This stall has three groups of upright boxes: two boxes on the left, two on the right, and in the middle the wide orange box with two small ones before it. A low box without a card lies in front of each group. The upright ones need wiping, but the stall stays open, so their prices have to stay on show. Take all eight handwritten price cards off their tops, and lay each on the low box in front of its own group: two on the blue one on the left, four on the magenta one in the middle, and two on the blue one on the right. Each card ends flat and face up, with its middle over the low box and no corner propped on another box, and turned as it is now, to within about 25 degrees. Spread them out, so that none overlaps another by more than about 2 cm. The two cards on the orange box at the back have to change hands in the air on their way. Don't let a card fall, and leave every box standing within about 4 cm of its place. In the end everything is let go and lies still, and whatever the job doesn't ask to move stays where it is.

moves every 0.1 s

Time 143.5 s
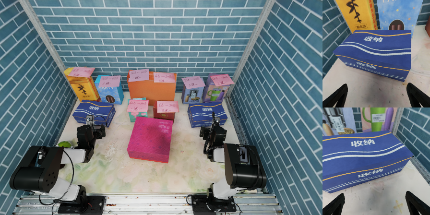C551 R577699376522543588597494478092 L401696377478538590597515518092

R500489500501502505500 L500490500501498494495
R500477500502505510500 L500479500503496489495
R498456501505508520488 L502461502506492479490
R497441504507510528488 L504445507509489472493
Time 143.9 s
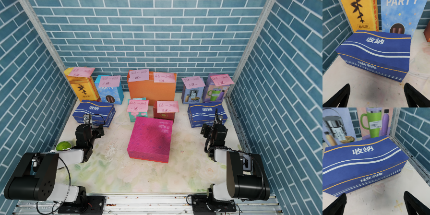C551 R577694375522542588597501475086 L401693376478539589597508521085

R489447504503507536487 L512442512510489466490
R482463502497501541493 L517450513508491462493
R473486501491494543491 L530464518505495460492
R466498500489488544494 L537471523504497459495
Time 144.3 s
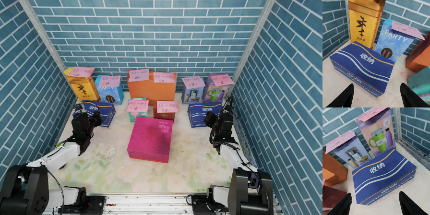C551 R573674379509541591588540474070 L407673382483534592591469529072

R460502501489483543493 L546473529505500458494
R457501503491480542500 L549476533506501458500
R455500506492477541494 L551478534507502458494
R454498506494476541500 L551475535508502458500
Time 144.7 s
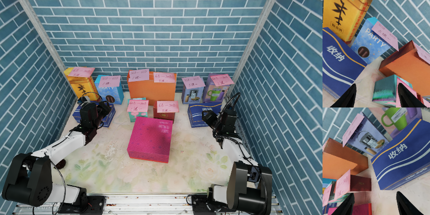C551 R564676380481546586572566481063 L420668391496534594575439526065

R454494507495475540494 L551468536510502457494
R454488508497475540500 L551462538513502457500
R455482509500475540494 L552458539514502457494
R456479509501475539500 L553457539514502457500
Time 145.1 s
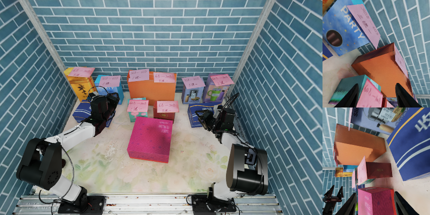C551 R552679383446538575544589486056 L436663402509527596547414520058

R458477509502476538494 L552456539514502457495
R458475509503476537500 L551455537514502458500
R468474505505482526500 L543459532513502463500
R479474501506487515500 L536463527511502468500
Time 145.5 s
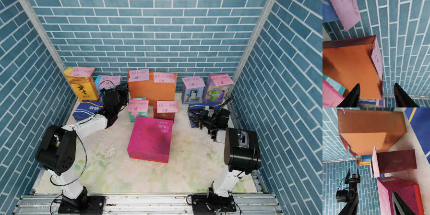C551 R541679386423515562509599488050 L454654415520511597509401510053

R490473499507492507500 L521471517509501477500
R495480500506495503500 L510477510507500485500
R496487500504497502500 L503483504505499491500
R497491501503498501500 L502485504505499494500
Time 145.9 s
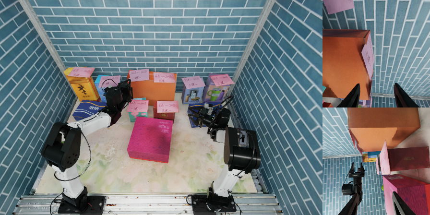C551 R540675386420509559505600492050 L458651417521506598496400507053

R498494501503498500500 L502486504504499496500
R498496501 L502487503504499497500
L502490503503499498500
R499502500 L502495501
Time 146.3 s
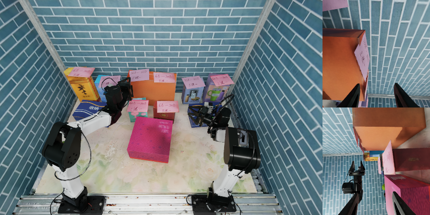C551 R540673386419507558505600495050 L458647418520502598493400504053

R500503500 L501499501
R500503500
R500503500
R500503500
R500503500
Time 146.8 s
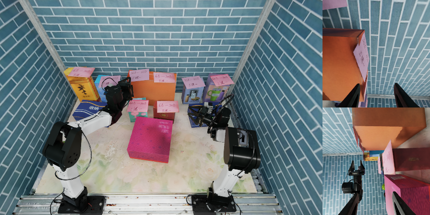C551 R539673386419507558505600495050 L458647418520501598493400503053

R500502500
hold
hold
hold
R492515505 L504513510501501500500
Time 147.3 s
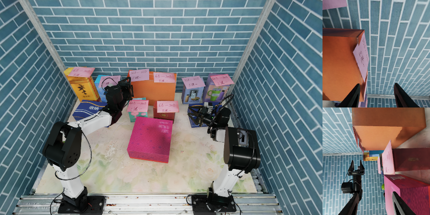C551 R539673386418507557506600495050 L458647419520501598493400503053

R484528511 L508526519
R472530519500500501500 L511529532
R468521525 L511525539
R472500527505503501500 L509506536
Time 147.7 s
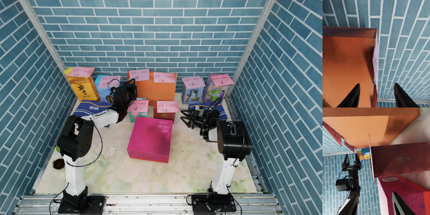C551 R529686390416510553506599490050 L463657429520502598493400504053

R479487526507504500500 L507494529503501499500
R492486519505505501500 L502494516
R500491512503505501500 L499501508
R504497507500504501500 L497509503497501501500
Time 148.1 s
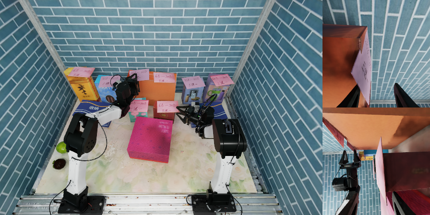C551 R524683394417508555506600495050 L464653434520497598491400499053

R504499505500503501500 L497510502497501502500
R504499505 L498510502497501502500
R504498505 L498509502497501501500
R503498504 L498508502497500501500
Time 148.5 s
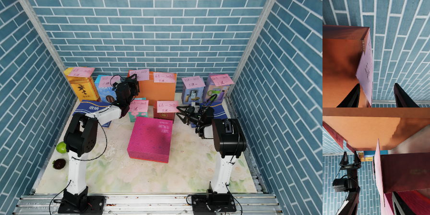C551 R524683395417508555506600494050 L464654434520498598491400500053

R503496503 L499506501
R502497502 L500503500
R501498501
hold
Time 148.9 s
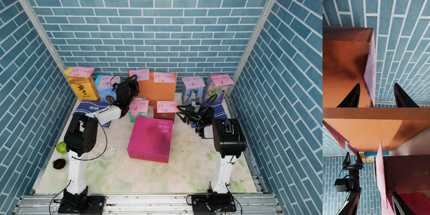C551 R524682396418507556505600495050 L464656435520501598492400502053

hold
hold
R500500500500500500460 L500499500501500500460
R500500500500500500460 L500499500501500500460
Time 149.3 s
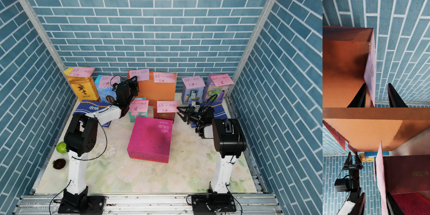C551 R524682396418507556505600495020 L464656435520501598492400502024

R500500500500500500470 L500499500501500500467
R500500500500500500489 L500499500501500500486
L500499500
hold
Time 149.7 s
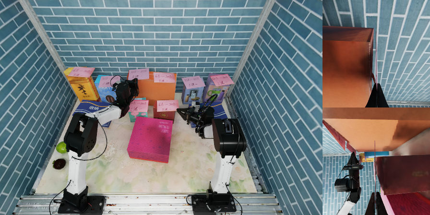C551 R524682396418507556505600495001 L464656435520501598492400502001

hold
hold
R500488499 L500486500
R500475499 L500473499
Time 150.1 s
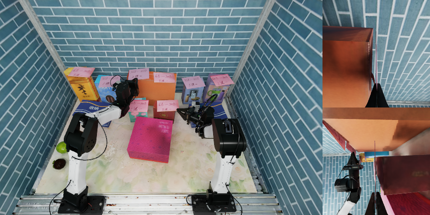C551 R524682396418507556505600495001 L464656435520500598492400502001

R497468482499503499500 L507463485500501501500
R494462464500505498500 L514458470500502502500
R492473442499508498500 L523464447500504503500
R488491430496509497500 L531469429501505503500
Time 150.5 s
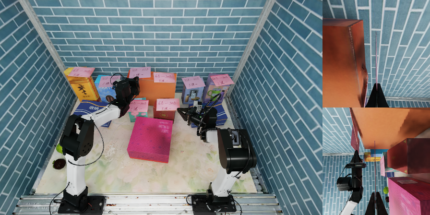C551 R523671384421507561505600496001 L468649427524501597493400503001

R488509428494511496500 L535482421501505504500
R491515431494512496500 L532491423501504504500
R497527452496511496500 L526506429502502504500
R501539471497509497500 L521516434503500503500
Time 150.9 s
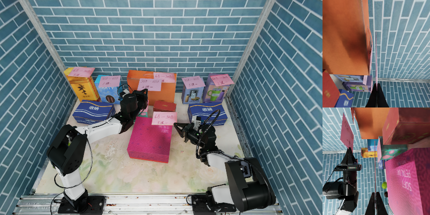C551 R518674362425511566508599492001 L483652402533505594499400506001

R505542490497508498500 L517522440504499502500
R504533496499505499500 L515521445504499501500
R502509499504503500500 L509511456505499500500
R501497499506501501500 L505501465506498498500
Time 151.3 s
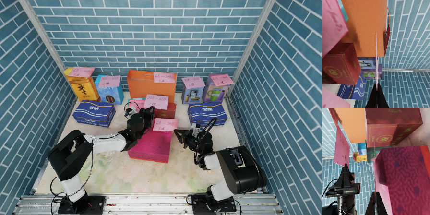C551 R519685362429516569509599486001 L490665386536508593504400508001

R501496496504500500500 L498489479507497497500
R500499495 L494484489506496497500
R500502494 L492484495504496498500
R500502494 L492487496503497499500
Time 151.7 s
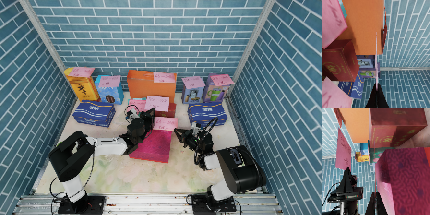C551 R519684362429514569509599489001 L491664382535504593502400503001

R500502495 L494490496
R500500496 L495490495
R499497498 L495491495
R499497499 L497493496
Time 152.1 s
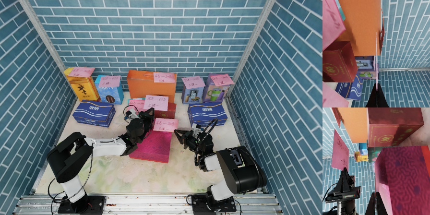C551 R519685361429514569509599489001 L490662382534502594501400502001

R499498499 L499496498
hold
L501503500
L501503500
L501503500
L500503500
L500503500
L501503500
L501503500
L501502500
L501502500
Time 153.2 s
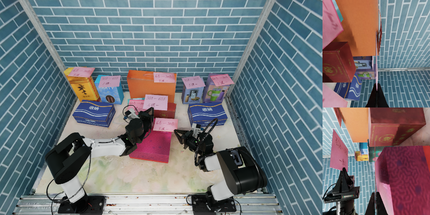C551 R519684361429514569509599490001 L490661381533501594501400501001

R499502500500500500516 L500502500
R499504499500500500516 L500502500
R499509499500501500530 L500502500
R500514500499501500519 L500502500
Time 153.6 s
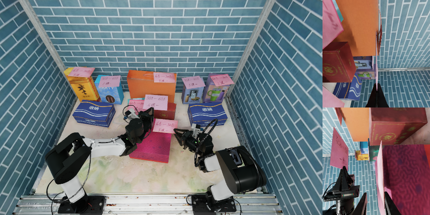C551 R519685360429513569509599490029 L490661381534501594501400501001

R501518502499501500525
R501515503500501500516
R509508496501501501508
R516502488
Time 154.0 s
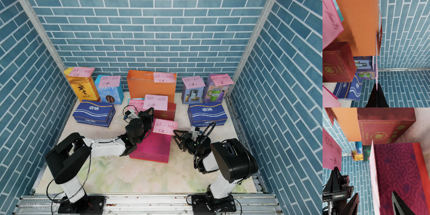C551 R519691359429515569510599488049 L490661381534502594501400501001

R522492481
R525483479
R515463485503498501500
R506456491499497500500
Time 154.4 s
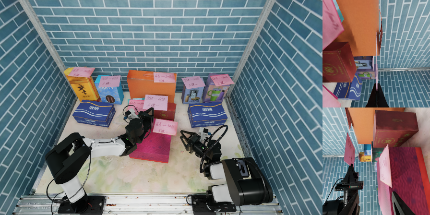C551 R527680353431507572508600498049 L490662381534502594501400501001

R497459512494489500500
R495465533490483501500
R494477551487475502500
R492481554487470504500
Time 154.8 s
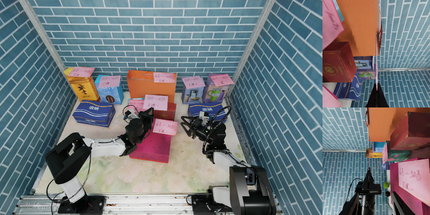C551 R526664367422507562507600498049 L490662381534502594501400501001

R489472547493467505500
R489463543497467506500
R492469532497471506500
R495479525495475505500
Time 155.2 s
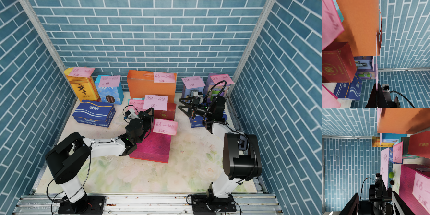C551 R523653384407502537503600501049 L490662381534502594501400501001

R498492511494483503500
R501498503495490502500
R503500499496495501500
R504501501496497501500
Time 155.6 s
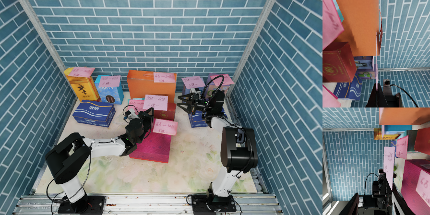C551 R522651385404501527501600499049 L490662381534502594501400501001

R504501503496499501500
R504501504497499501500
R504501504
R502501504
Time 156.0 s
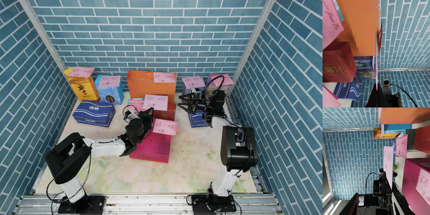C551 R523651385403501526500600496049 L490662381534502594501400501001

R501500502
hold
hold
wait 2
R490515503
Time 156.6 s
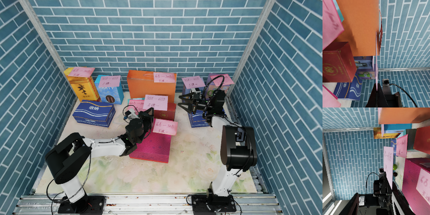C551 R523651386403501525500600496049 L490662381534502594501400501001

R480528507501500501500
R467534510
R456532511
R458517509
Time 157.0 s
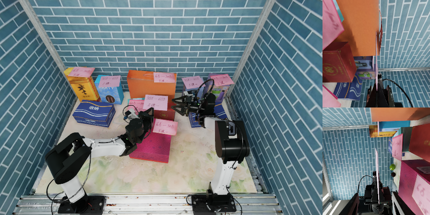C551 R515660388403500522499600495049 L490662381534502594501400501001

R466505510502503501500
R482497510503504501500
R492496509503505501500
R498498506501504500500
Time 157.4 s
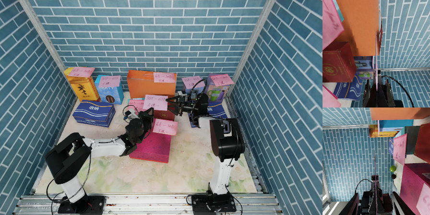C551 R507661390403499523499600497049 L490662381534502594501400501001

R498500504500503500500
R498500503
R498501502
R498501502
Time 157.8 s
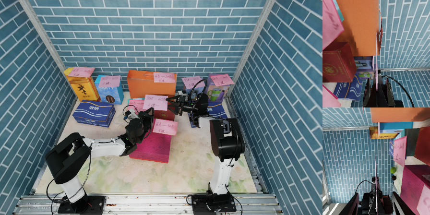C551 R507661390403499525499600497049 L490662381534502594501400501001

R498501501
hold
hold
hold
